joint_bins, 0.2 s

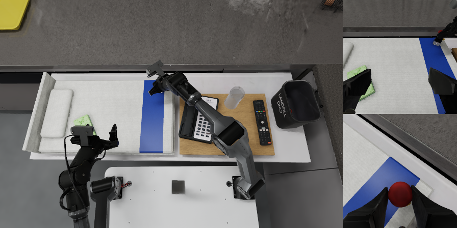R joints 40 124 -115 -1 48 1, 446 74 144, 44 37 -82, 64 -77 -1, 37. L joints 14 32 -35 -21 44 23, 212 283 240, 84 -3 -54, -4 -100 -1, 95. Camera 13 -9 933, 34 3 -94, -1 -100 -4

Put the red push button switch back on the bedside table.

128 128 128 130 127 126 0 128 128 128 128 128 128 245
